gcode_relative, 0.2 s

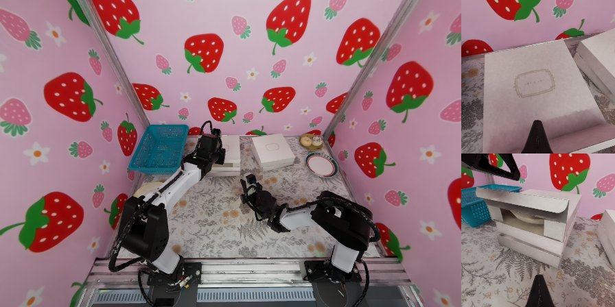R 338 31 115, 87 46 -17, 46 -89 0, 0. L 457 145 197, 77 -19 -61, -25 -97 0, 0. Camera -51 89 798, 64 -1 -77, -1 -100 0

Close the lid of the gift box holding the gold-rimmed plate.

T1 G91 G1 X11.6 Y-2.4 Z-12.9 A-1.1 B1.0 C3.5 S0.2
T2 G91 G1 X-4.8 Y2.0 Z-7.4 A1.6 B5.3 C0.2 S0.0
